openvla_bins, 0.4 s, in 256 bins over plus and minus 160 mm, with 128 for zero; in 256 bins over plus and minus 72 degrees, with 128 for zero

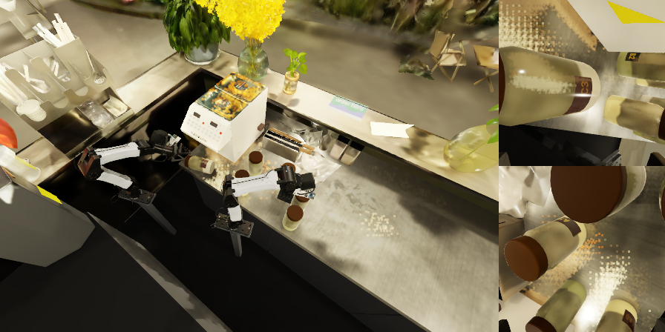R 193 104 1066, 18 13 98, -38 92 -5, 95. L -379 -62 1307, 77 22 60, 64 -36 -68, 93. Camera 1226, 0 -54 -84

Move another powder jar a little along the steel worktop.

159 136 142 99 120 67 255 46 94 118 151 102 137 255
